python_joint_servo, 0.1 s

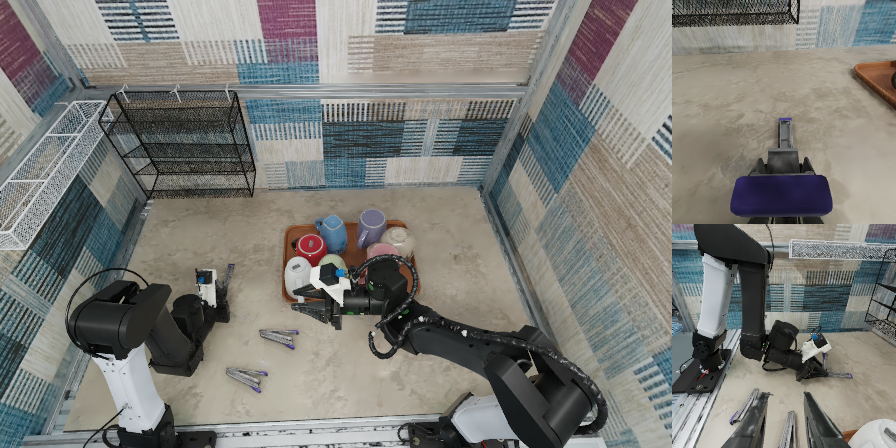R joints 36 78 34 38 -48 -5, 222 16 229, 9 99 -7, 100 -9 0, 28. L joints -9 112 16 74 -1 0, 372 250 18, 91 -12 -39, -13 -99 0, 15. Camera -123 -58 883, 64 -1 -77, -3 -100 -2
right.servo_j([0.637, 1.360, 0.592, 0.661, -0.839, -0.091])
right.gripper.move(0.028)
left.servo_j([-0.149, 1.963, 0.276, 1.296, -0.017, -0.003])
left.gripper.move(0.015)

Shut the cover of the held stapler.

left.servo_j([-0.145, 1.974, 0.287, 1.281, -0.011, -0.008])
left.gripper.move(0.000)
